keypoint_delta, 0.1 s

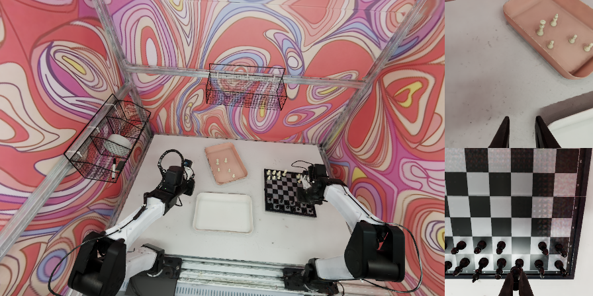R 394 792 370, 3 97 24, 99 0 -12, 7. L -133 748 440, 24 66 71, 95 0 -32, 22. Camera 882, 2 76 65, 100 -3 0

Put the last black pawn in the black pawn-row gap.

R502498500506500501497500502 L500500500505500498496500501
